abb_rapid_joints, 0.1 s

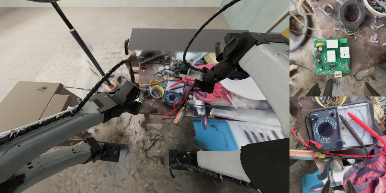R joints -5 95 86 -75 -12 -73, 320 -222 177, 11 20 -97, 93 -37 3, 22. L joints -37 76 43 -35 -7 -19, 244 76 84, 39 -13 -91, -29 -96 1, 60. Camera 66 -18 574, 43 7 -90, 9 -100 -3
T_ROB_R: MoveAbsJ [-4.9,95.3,86.2,-75.3,-12.0,-72.7], vmax, fine, tool0;
T_ROB_R: g_MoveTo 22.1;
T_ROB_L: MoveAbsJ [-36.7,75.5,43.3,-34.7,-7.2,-18.7], vmax, fine, tool0;
T_ROB_L: g_MoveTo 60.2;

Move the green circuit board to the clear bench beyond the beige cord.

T_ROB_R: MoveAbsJ [-8.3,90.9,84.0,-74.6,-18.4,-68.2], vmax, fine, tool0;
T_ROB_R: g_MoveTo 21.7;
T_ROB_L: MoveAbsJ [-36.8,75.4,42.8,-34.3,-8.5,-19.4], vmax, fine, tool0;
T_ROB_L: g_MoveTo 59.5;
